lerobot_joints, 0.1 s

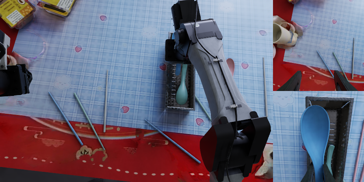R joints 16 133 123 -66 3 12, 492 -97 92, 25 1 -97, 7 -100 0, 16. L joints 19 82 84 -65 4 7, 320 325 229, 45 8 -89, 18 -98 1, 58. Camera 153 -3 754, 30 4 -95, 11 -99 -1
{"right_j1.pos": 16.2, "right_j2.pos": 132.6, "right_j3.pos": 122.9, "right_j4.pos": -66.1, "right_j5.pos": 3.2, "right_j6.pos": 11.9, "right_grip.pos": 18, "left_j1.pos": 18.6, "left_j2.pos": 81.5, "left_j3.pos": 83.9, "left_j4.pos": -65.4, "left_j5.pos": 3.9, "left_j6.pos": 7.3, "left_grip.pos": 63}

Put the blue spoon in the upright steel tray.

{"right_j1.pos": 13.4, "right_j2.pos": 135.1, "right_j3.pos": 117.7, "right_j4.pos": -58.8, "right_j5.pos": 2.9, "right_j6.pos": 11.2, "right_grip.pos": 0, "left_j1.pos": 18.6, "left_j2.pos": 81.5, "left_j3.pos": 83.9, "left_j4.pos": -65.4, "left_j5.pos": 3.9, "left_j6.pos": 7.3, "left_grip.pos": 64}
